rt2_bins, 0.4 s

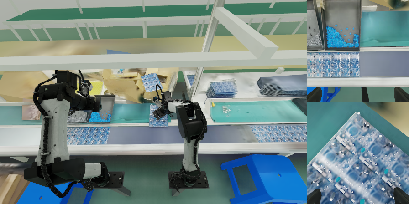R 432 -89 17, 39 32 -86, 64 -77 1, 94. L 272 271 294, 46 1 -89, -1 -100 -1, 94. Camera -129 -59 793, 65 2 -76, 0 -100 -2

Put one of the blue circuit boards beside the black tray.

0 128 129 128 128 128 128 0 128 128 128 128 128 128 0
